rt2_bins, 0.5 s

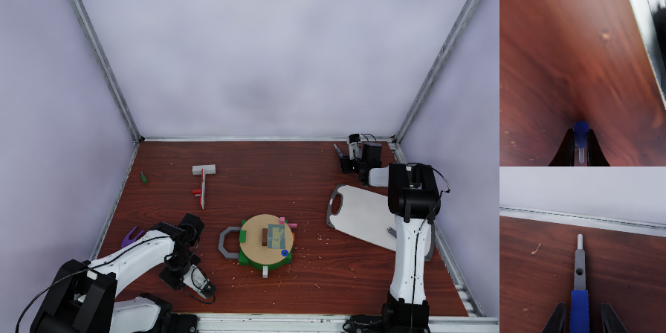R 615 -318 24, 83 15 -53, 18 -98 -1, 31. L 130 260 23, -4 6 -100, -83 55 7, 13. Camera -155 47 862, 66 2 -75, 1 -100 -2

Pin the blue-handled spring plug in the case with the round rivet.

0 129 129 127 128 128 128 173 138 127 127 124 123 158 255
